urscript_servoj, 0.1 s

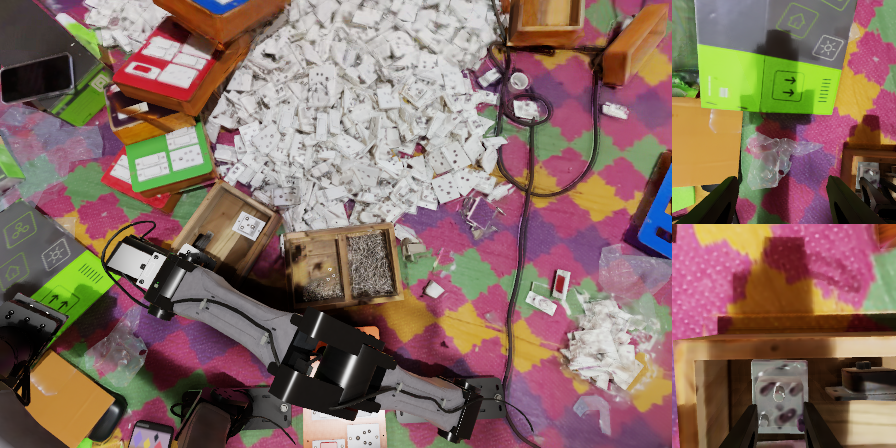R joints 63 137 114 -45 3 6, 252 293 32, 21 29 -93, 83 -55 1, 33. L joints 58 73 70 -62 0 -1, 150 448 202, 20 36 -91, 86 -51 0, 65. Camera 149 7 769, 25 -1 -97, -4 -100 0
servoj([1.1067, 2.3925, 1.9842, -0.7851, 0.0609, 0.0998]) # right
rq_move(164) # right
servoj([1.0174, 1.2755, 1.2223, -1.0811, 0.0019, -0.0199]) # left
rq_move(74) # left

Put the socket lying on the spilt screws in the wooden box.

servoj([1.1051, 2.3897, 1.9845, -0.7929, 0.0529, 0.1028]) # right
rq_move(121) # right
rq_move(76) # left
